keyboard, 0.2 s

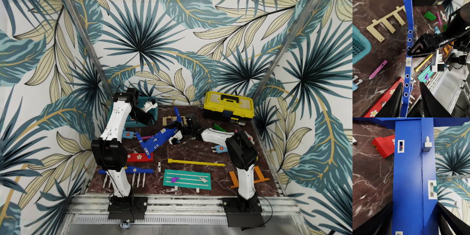R -29 765 496, -89 43 16, -34 -85 41, 78. L -121 645 481, 56 82 9, 70 -42 -57, 36. Camera 893, 2 78 63, 100 -2 0

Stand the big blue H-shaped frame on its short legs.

R> x41 L> d3 f11 w3
